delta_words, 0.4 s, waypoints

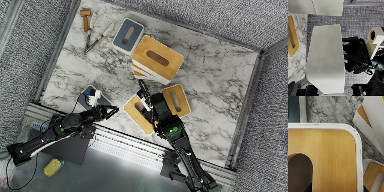R 22 936 60, -35 86 37, 74 1 67, 50. L -127 943 40, 96 2 29, 2 -100 1, 93. Camera 1199, 0 99 10, 100 0 0

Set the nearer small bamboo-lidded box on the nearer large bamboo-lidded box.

R left 4 up 19 away 4 tipaway 3 tipleft 2 close 18 L up 4 tipright 1 open 1
